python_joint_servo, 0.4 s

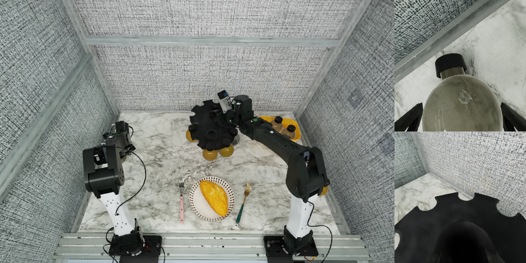R joints 24 113 94 -4 -15 -5, 519 -18 252, 70 60 -39, 65 -76 -1, 38. L joints 14 113 75 -33 -24 -36, 395 471 46, 18 46 -87, 81 -57 -13, 92. Camera -126 66 888, 63 0 -77, 0 -100 0
right.servo_j([0.426, 1.968, 1.641, -0.076, -0.265, -0.094])
right.gripper.move(0.038)
left.servo_j([0.247, 1.974, 1.300, -0.583, -0.421, -0.627])
left.gripper.move(0.092)

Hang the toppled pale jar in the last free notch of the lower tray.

right.gripper.move(0.032)
left.servo_j([0.248, 1.974, 1.289, -0.559, -0.422, -0.627])
left.gripper.move(0.093)
